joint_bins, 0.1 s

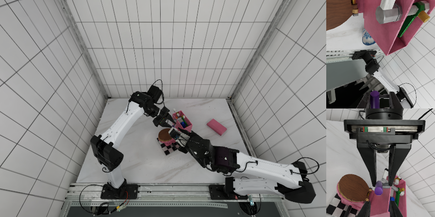R joints 72 65 61 -21 40 -19, 207 -15 317, 82 46 -32, 56 -62 55, 26. L joints -31 102 112 -79 45 -70, 264 11 298, -15 -74 -66, 56 -61 55, 24. Camera -119 57 882, 64 1 -76, 0 -100 0

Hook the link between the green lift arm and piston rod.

127 130 128 129 127 127 74 128 128 128 128 128 128 0
